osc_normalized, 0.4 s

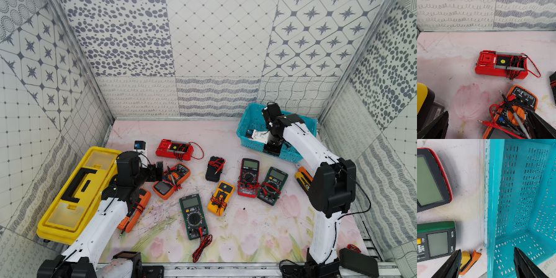R 465 -228 137, 34 -17 -92, 86 -35 38, 61. L 357 278 168, 82 -9 -56, -7 -100 5, 93. Camera -104 56 889, 63 -1 -78, -1 -100 1

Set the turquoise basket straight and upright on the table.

[0.070, -0.026, -0.187, 0.000, 0.000, 0.000, -0.29, 0.000, 0.000, 0.000, 0.000, 0.000, 0.000, -1.00]
